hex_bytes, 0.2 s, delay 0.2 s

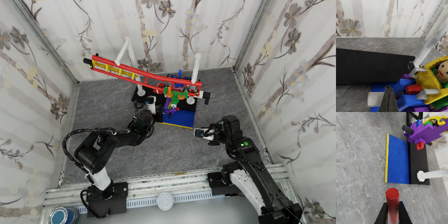R 160 797 360, -55 65 54, 14 -56 82, 14. L -60 825 517, 43 28 86, 90 -25 -37, 0. Camera 961, -2 86 51, 100 2 0

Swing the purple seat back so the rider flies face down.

8AA8BB7BD709916731FFF800800800800800800FFF
